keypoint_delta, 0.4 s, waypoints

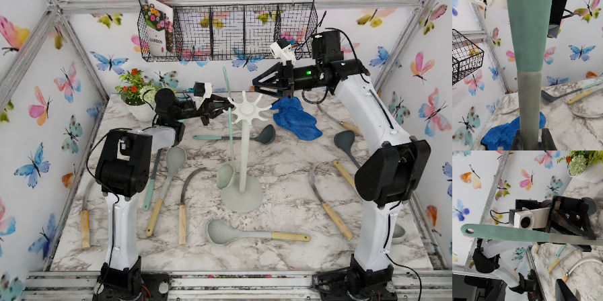R 76 492 547, -98 21 3, 20 88 43, 42. L -1 589 579, 99 -11 8, 11 26 -96, 12. Camera 835, -2 83 56, 100 2 0

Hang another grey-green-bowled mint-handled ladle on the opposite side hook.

R502495499501507481498482529 L500500500499497512501503488
